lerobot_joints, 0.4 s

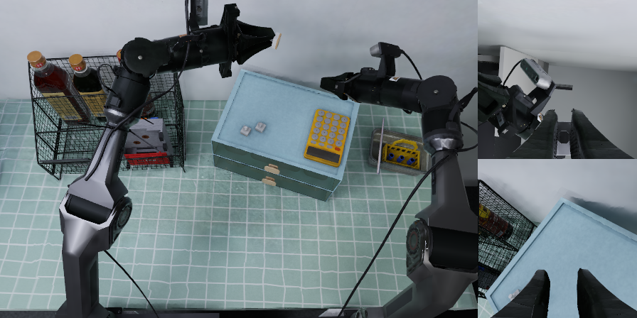R joints -10 104 -98 56 63 -37, 477 -202 313, 53 67 -53, 40 -74 -54, 17. L joints -20 124 -145 -66 57 -37, 459 -52 462, 33 -94 -11, 7 -9 99, 7. Camera -1 1 937, 43 -1 -90, 0 -100 1
{"right_j1.pos": -10.3, "right_j2.pos": 103.7, "right_j3.pos": -98.2, "right_j4.pos": 56.3, "right_j5.pos": 62.7, "right_j6.pos": -37.0, "right_grip.pos": 17, "left_j1.pos": -20.4, "left_j2.pos": 124.1, "left_j3.pos": -144.9, "left_j4.pos": -66.1, "left_j5.pos": 57.1, "left_j6.pos": -36.9, "left_grip.pos": 7}

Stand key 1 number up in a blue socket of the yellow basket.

{"right_j1.pos": -7.4, "right_j2.pos": 98.3, "right_j3.pos": -93.9, "right_j4.pos": 68.7, "right_j5.pos": 59.4, "right_j6.pos": -23.6, "right_grip.pos": 18, "left_j1.pos": -20.1, "left_j2.pos": 124.0, "left_j3.pos": -145.0, "left_j4.pos": -67.2, "left_j5.pos": 57.7, "left_j6.pos": -36.1, "left_grip.pos": 2}
